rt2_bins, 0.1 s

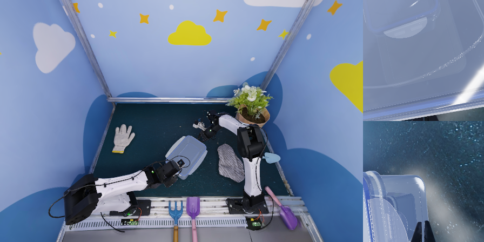R 368 -71 51, -18 62 -76, 57 -56 -60, 0. L 158 95 47, 42 -31 -86, -79 -60 -17, 0. Camera -136 69 885, 63 -3 -78, -2 -100 3

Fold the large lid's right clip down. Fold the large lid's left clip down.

0 136 123 126 125 121 126 255 120 137 119 139 136 126 255
